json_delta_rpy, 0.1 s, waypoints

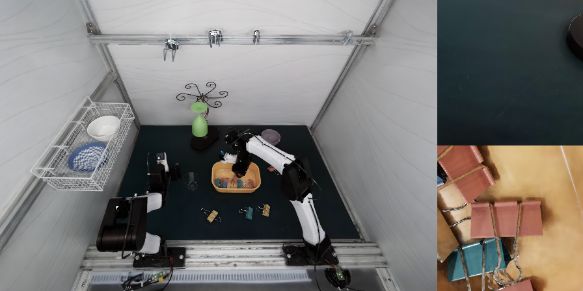R 354 -44 88, -2 -1 -100, 90 -44 -1, 44. L 382 319 102, 91 5 -42, 8 -99 7, 88. Camera -133 78 880, 64 -1 -77, -1 -100 1

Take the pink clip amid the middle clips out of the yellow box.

{"right": {"position": {"x": 0.9, "y": 1.1, "z": -44.0}, "rotation": {"roll": 0.5, "pitch": 0.0, "yaw": 1.5}}, "left": {"position": {"x": 0.1, "y": 0.0, "z": 0.2}}}
